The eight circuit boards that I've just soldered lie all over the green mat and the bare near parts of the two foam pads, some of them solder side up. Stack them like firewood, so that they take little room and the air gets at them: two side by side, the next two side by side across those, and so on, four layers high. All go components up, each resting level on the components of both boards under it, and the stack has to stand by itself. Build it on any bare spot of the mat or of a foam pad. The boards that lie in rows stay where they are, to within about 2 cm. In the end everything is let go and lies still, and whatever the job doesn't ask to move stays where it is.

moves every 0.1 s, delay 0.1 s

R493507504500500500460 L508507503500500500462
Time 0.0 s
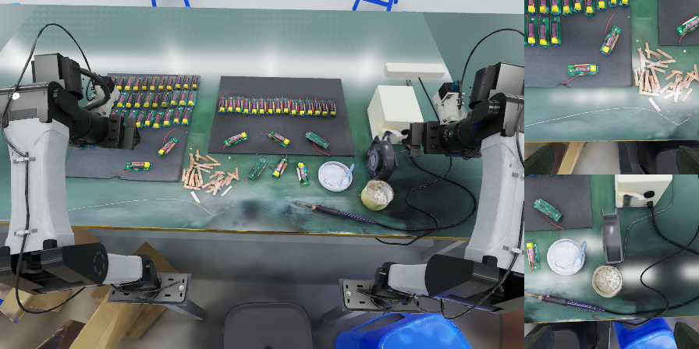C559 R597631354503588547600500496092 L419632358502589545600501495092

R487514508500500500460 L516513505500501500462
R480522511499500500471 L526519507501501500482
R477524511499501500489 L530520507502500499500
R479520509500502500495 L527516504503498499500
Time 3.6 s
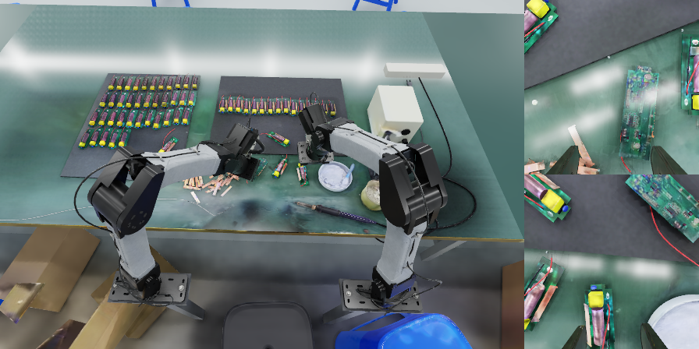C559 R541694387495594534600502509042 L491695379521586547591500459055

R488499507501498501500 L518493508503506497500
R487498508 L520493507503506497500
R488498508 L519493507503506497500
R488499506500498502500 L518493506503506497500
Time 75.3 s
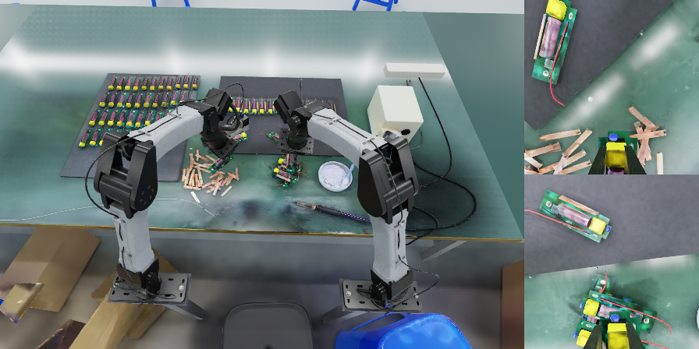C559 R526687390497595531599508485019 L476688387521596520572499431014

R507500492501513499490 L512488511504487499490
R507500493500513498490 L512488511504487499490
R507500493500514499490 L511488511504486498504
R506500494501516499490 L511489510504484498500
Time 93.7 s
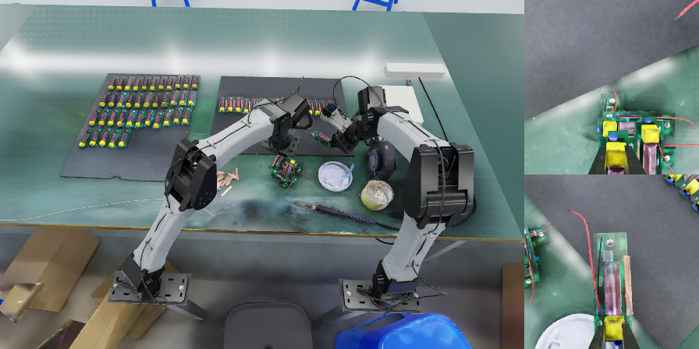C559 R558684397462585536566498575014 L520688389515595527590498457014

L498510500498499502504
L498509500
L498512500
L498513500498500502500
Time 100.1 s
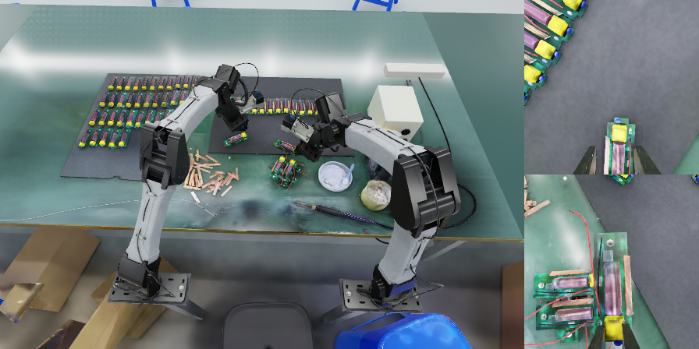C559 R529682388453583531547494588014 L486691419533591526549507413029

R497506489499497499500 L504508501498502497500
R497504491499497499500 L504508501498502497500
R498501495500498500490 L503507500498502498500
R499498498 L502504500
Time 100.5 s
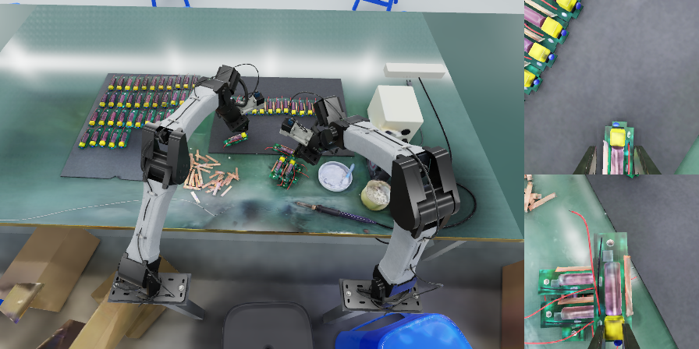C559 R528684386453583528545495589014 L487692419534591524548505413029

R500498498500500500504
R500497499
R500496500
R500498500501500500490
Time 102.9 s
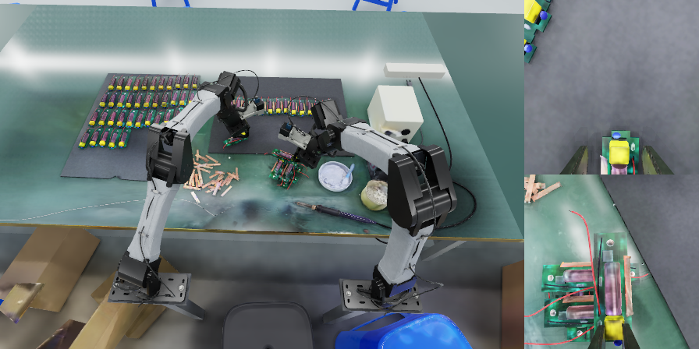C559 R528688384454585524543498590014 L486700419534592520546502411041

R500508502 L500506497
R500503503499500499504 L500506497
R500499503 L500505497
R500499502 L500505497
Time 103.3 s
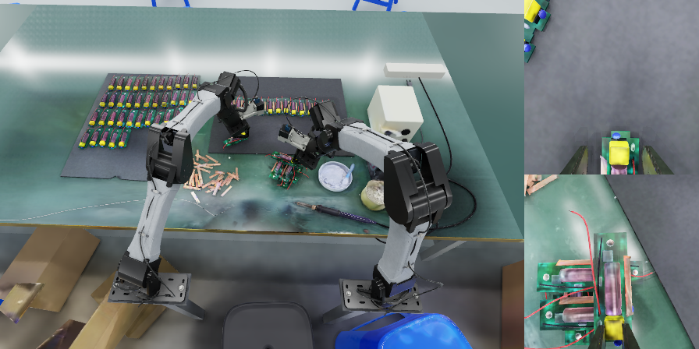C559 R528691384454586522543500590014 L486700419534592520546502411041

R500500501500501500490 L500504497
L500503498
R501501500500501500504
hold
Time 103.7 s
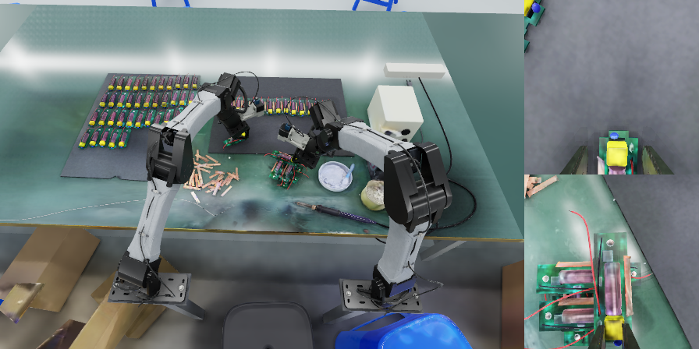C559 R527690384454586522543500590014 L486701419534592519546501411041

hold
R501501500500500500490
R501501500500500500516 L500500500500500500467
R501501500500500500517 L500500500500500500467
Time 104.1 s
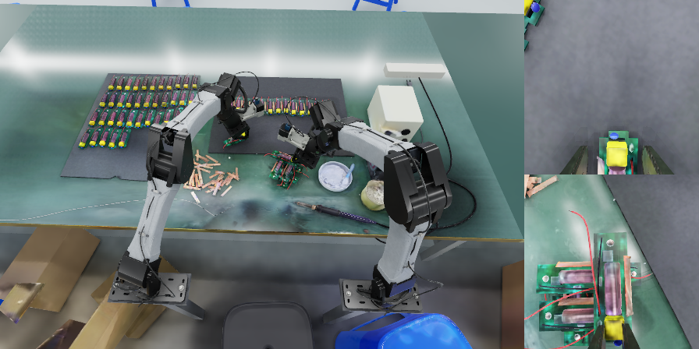C559 R527690384454586522543500590016 L486701419534592519546501411033

R501501500500500500512 L500500500500500500485
L500500500500500500495
L500500500500500500495
L500500500500500500495
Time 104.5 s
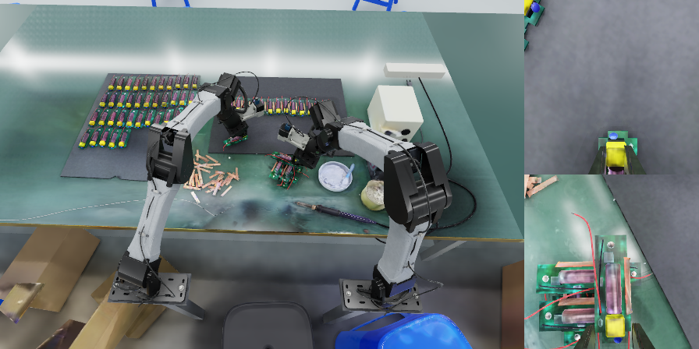C559 R527690384454586522543500590029 L486701419534592519546501411014

R500494500502500500500 L500493501501500499504
R500487501503500501500 L501486502503500499500
R500477501506500502500 L502476503505500498500
R500467502508500503500 L502466504506500498500
R503460501508500503500 L503460502506501498500
R507458500506500502500 L505455500506501498500
R515463499504500501500 L514447494508504497500
R521465502504500501500 L522441487510506496500
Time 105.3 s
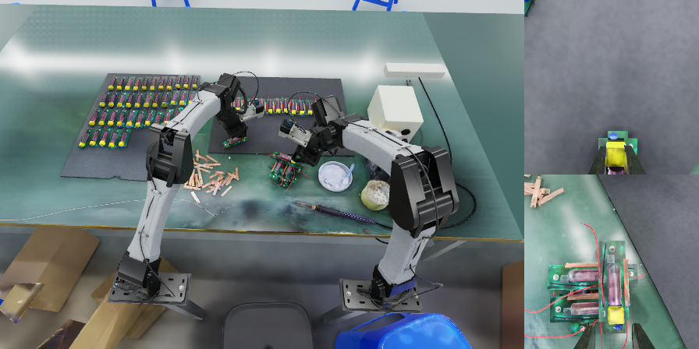C559 R528684383454585524543498590029 L485701416533593516546499411014

R522467504505500502500 L526440484510507496500
R522469504505499502500 L531446478509510497500
R521472502505498502500 L531455474507511497500
R519474501505498502500 L527464475506511498500
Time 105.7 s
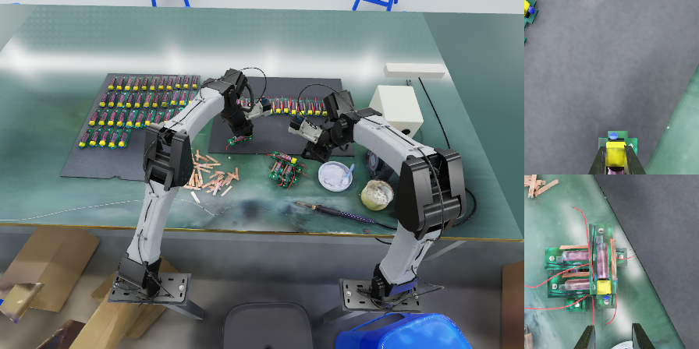C559 R537680384455586523545499589029 L493691409535592516539501408014

R520475501505498502500 L528465473506512497500
R521475500505498502500 L529464471507513497500
R517476501505498502500 L525464477507511497500
R517477501505498502500 L528463477507512496500
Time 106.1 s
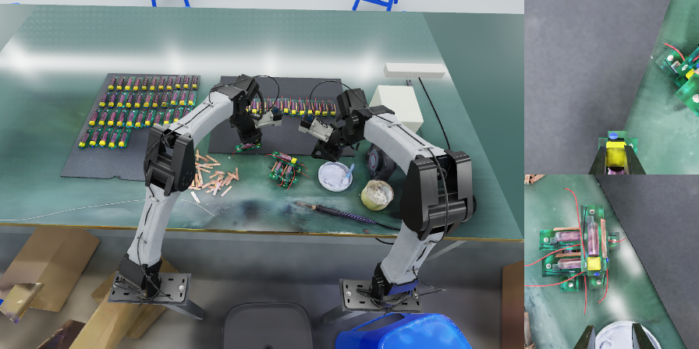C559 R544679384455586523545500589029 L501690400536593511528501404014

R518479501505498502500 L529465474507514496500
R521480501505498501500 L530467470506516496500
R521480501505498501500 L531468468506517496500
R518481500504498501500 L529469470506517496500
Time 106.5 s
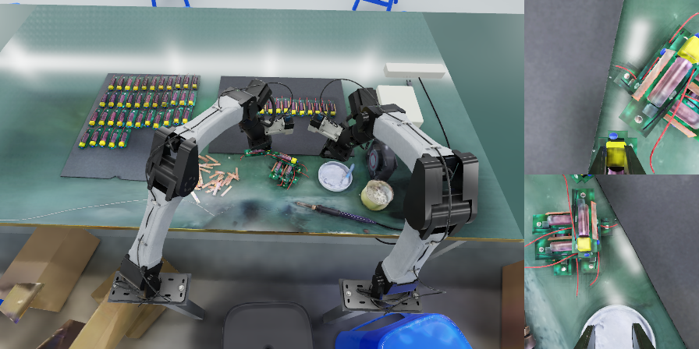C559 R550679383455587522545501589029 L509689392537593507514502401014

R515481501504498501500 L526470472506517496500
R513482501504498501500 L523470474506517496500
R511485501504498501500 L521471476506517496500
R507486501504498501500 L516470484506513496500
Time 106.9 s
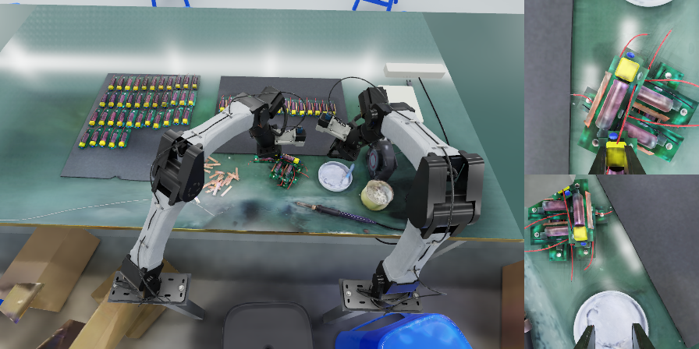C559 R555679383456587521544501590029 L516689383537593500497502400014

R505487501503498501500 L515471487506513495500
R504487500503499501500 L515471489506513495500
R504488501503499501500 L515470492506512494500
R504489501 L517471493506512494500
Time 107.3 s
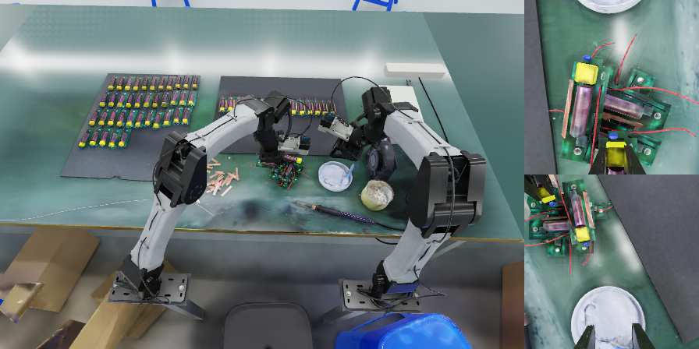C559 R556678383456587521544500590029 L518688379536593496487501401014

R504489501 L516474494506512494500
R504489500501500501500 L516478494505512495500
R503489500 L515483493505514496500
R502489501 L515487494504516496500
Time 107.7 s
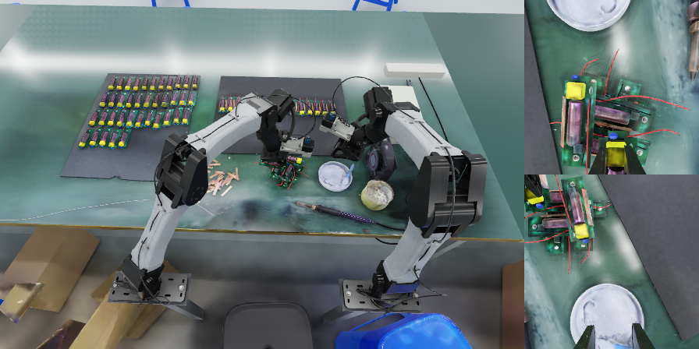C559 R557678383456587521543501590029 L520685377538592494477503403014

R502490502 L513491494503518497500
R502491501 L513492496504519497500
R502491501 L512490498504514496500
R501492501 L511488499504509495500
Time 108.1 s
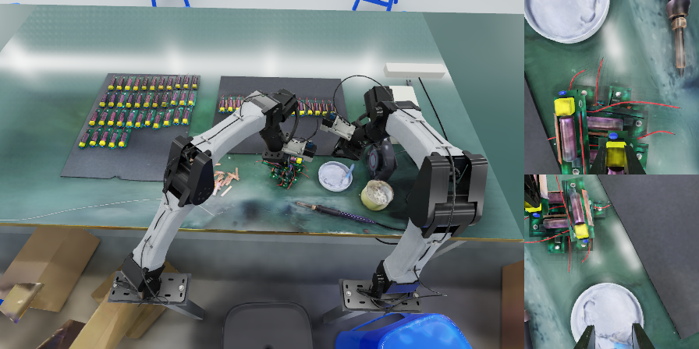C559 R557678383456587521544501590029 L522685375536593489463503407014

R500493501 L509487499504505495500
R499495500 L508487499503504496500
R500496500 L507487498502503497500
R500497500 L507487498502502497500
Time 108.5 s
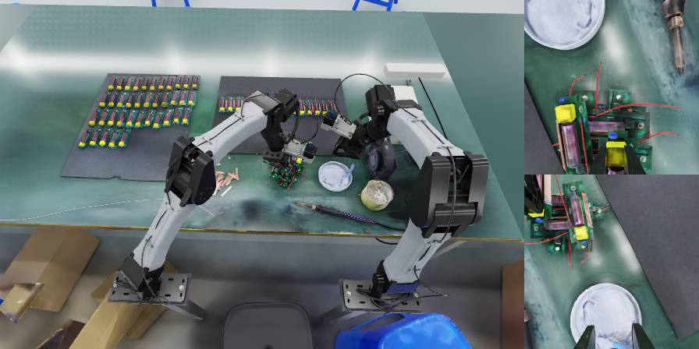C559 R557677383455587521543500590029 L522685375537592488458505409014

R500497500 L507490499502502497500
R500497500 L504494499
R500497500 L502494500
R500497500 L501496501
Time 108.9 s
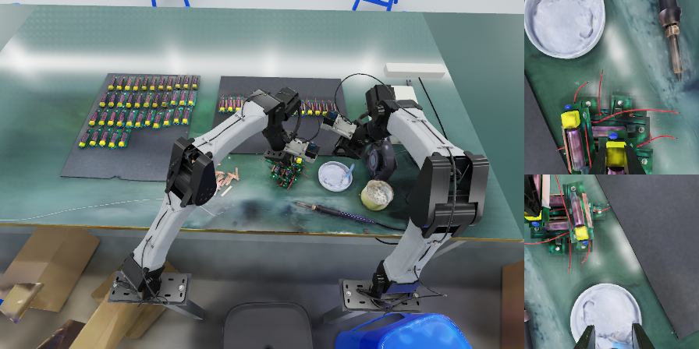C559 R557676383455587522543500590029 L524683375539592489457507410014

hold
hold
hold
hold
L501503499499496501490
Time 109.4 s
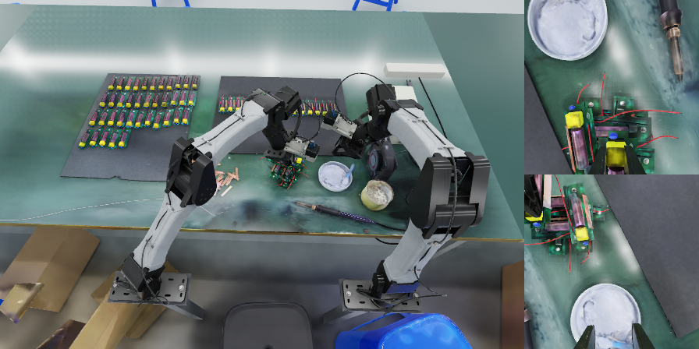C559 R557676383455586522543500590029 L524683375539591489457507410014

L503506498498493502490
L501511497497494503504
L500515497497495503500
L498517498497496504500
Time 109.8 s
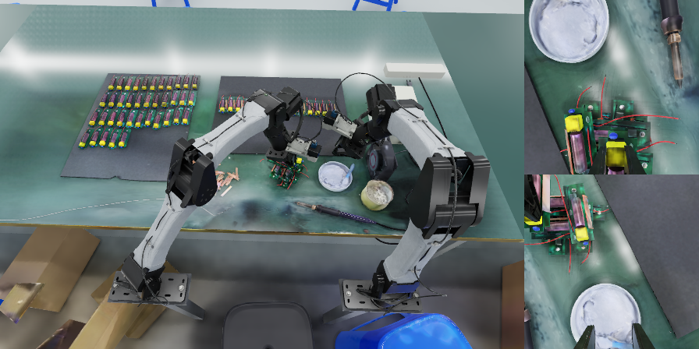C559 R557676383455586522543500590029 L526683374539591489459507409014

L495519498496497504500
L496520498496497505490
L495523498496498505490
L495525498496498505504
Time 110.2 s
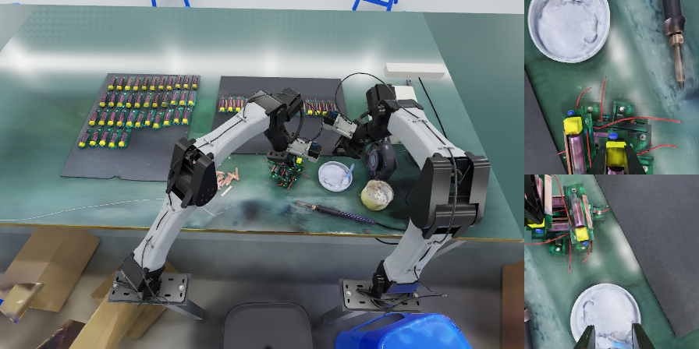C559 R557676383455586522543500590029 L526685374539592488460505409014

L495520498496498505500
L496517498497498504500
L496515499497498504500
L496512499498498503500
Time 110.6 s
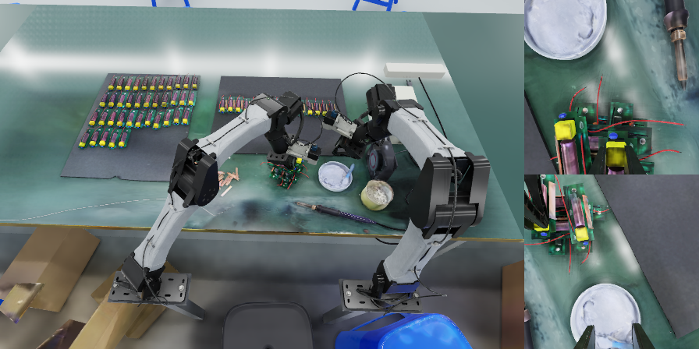C559 R557676383455586522543500590029 L525687374537592487460504408014

L497512499498498503490
L496511499498498503504
L496511499498498503500
L496510499498499503500
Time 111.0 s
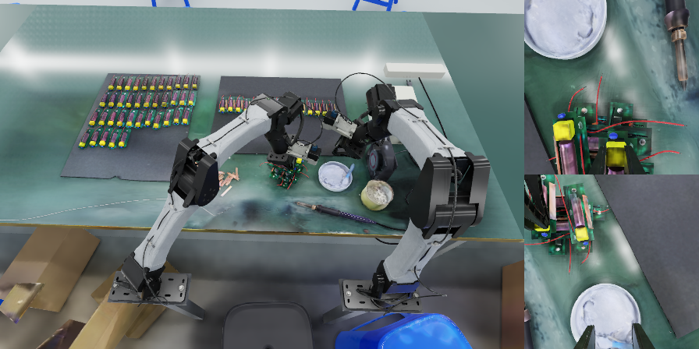C559 R557676383455586522543500590029 L525688374537592486461502408014

L497507500499499502490
L498504500
L499500500501499501504
L500498501
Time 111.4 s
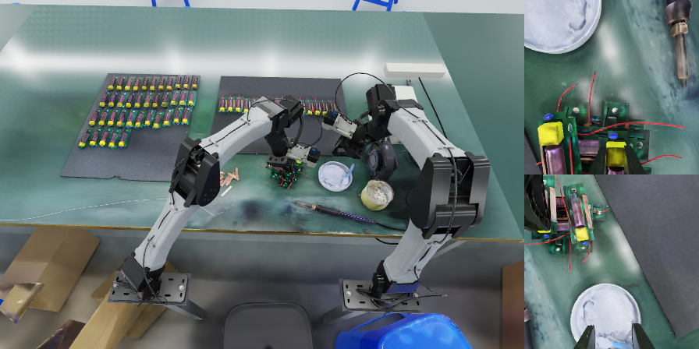C559 R557676383455586522543500590029 L524690373535593485461499408014

L501496501
L500496501501500499490
L500496501
L500496501501501500504
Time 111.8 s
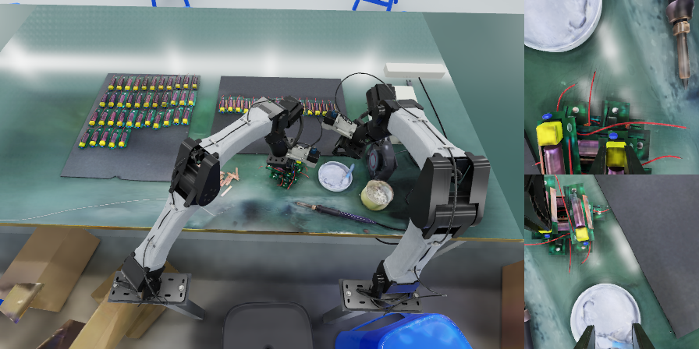C559 R557676383455586522543500590029 L524691373535593485462499408014

L500496501
L500496501
L501496501
L501496501501501499516
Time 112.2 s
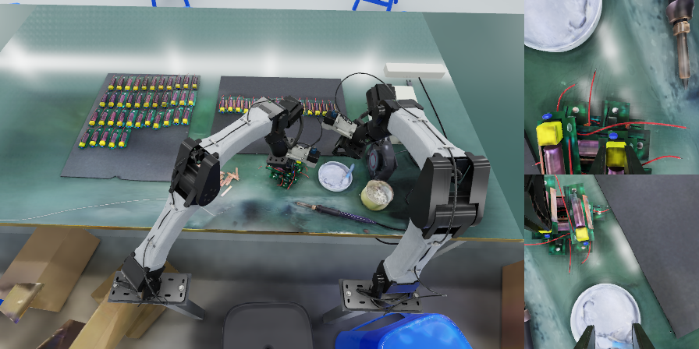C559 R557676383455586522543500590029 L524691373535593485462499408014

L501496502502500499516
L501496501501500499510
L501496500
L502496499
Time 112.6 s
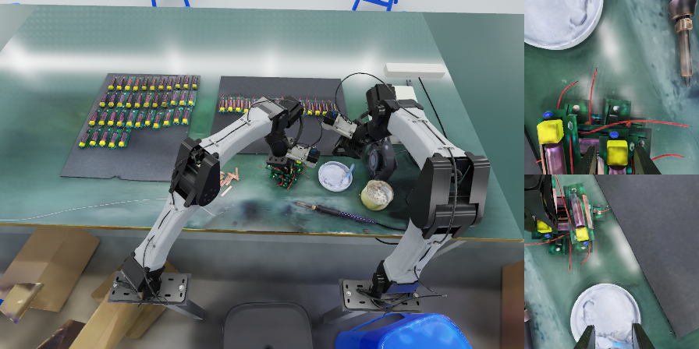C559 R557676383455586522543500590029 L524691374534593486462500407029

L502496500
L502489500501500498500
L502482500503500496500
L503473501504500495500
L502465500505500494500
L494460494506500493500
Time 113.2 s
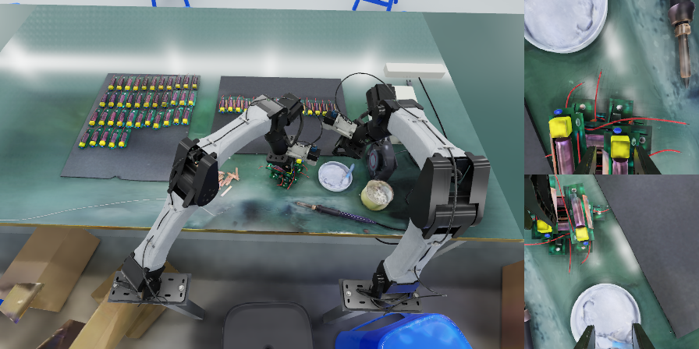C559 R557676383455586522543500590029 L525686374537592489462504408029

L487457487506501493500
L476458477506501494500
L468464472505500494500
L475480479502500497500
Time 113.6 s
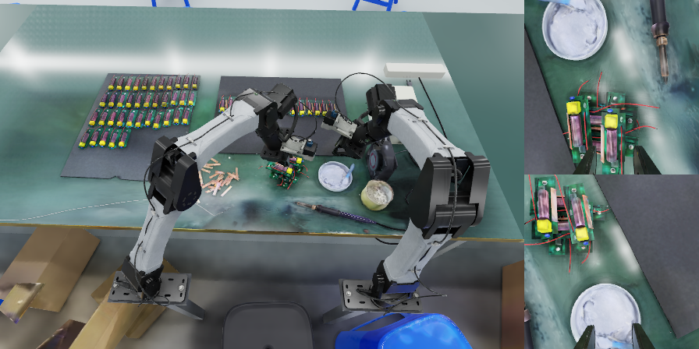C559 R557676383455586522543500590029 L520673370543590496462514409029

L486493489
L495505497
L496511498497500501500
L497509499
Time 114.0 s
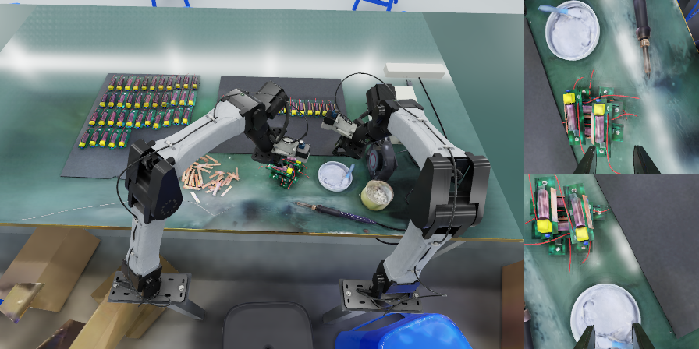C559 R557676383455586522543500590029 L517668366545589498462517409029

L497506500
L498503500
L499502501
hold
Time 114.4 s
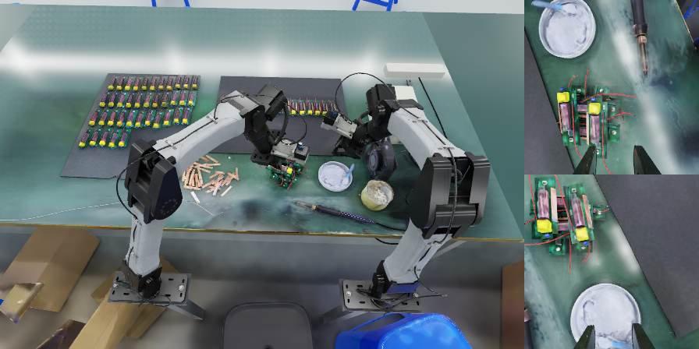C559 R557676383455586522543500590029 L516670365544590497462516409029

hold
hold
hold
hold
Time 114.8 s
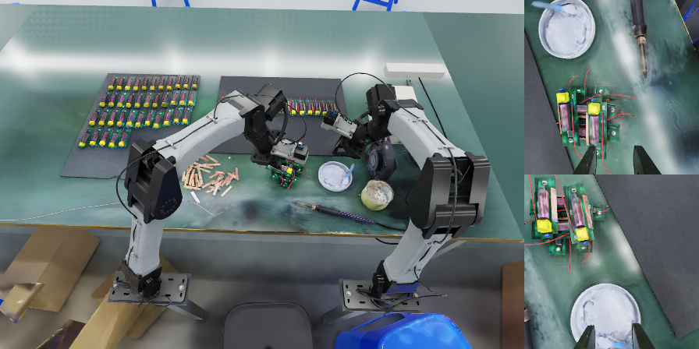C559 R557676383455586522543500590029 L516670365545589496462515409029

hold
hold
hold
hold
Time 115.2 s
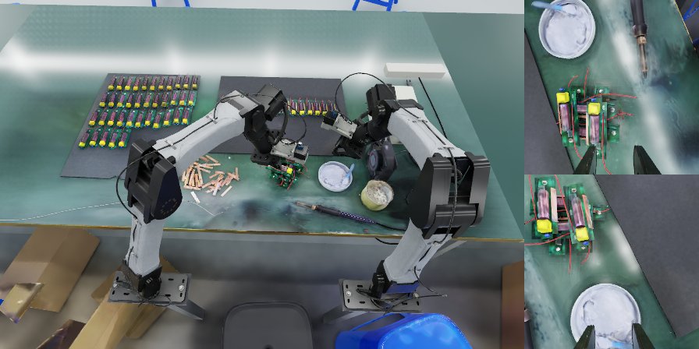C559 R557676383455586522543500590029 L516670365545589496462515409029

hold
hold
hold
hold
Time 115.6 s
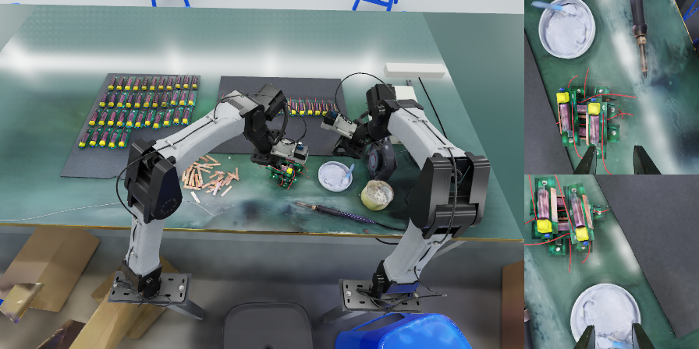C559 R557676383455586522543500590029 L516670365545589496462515409029

done
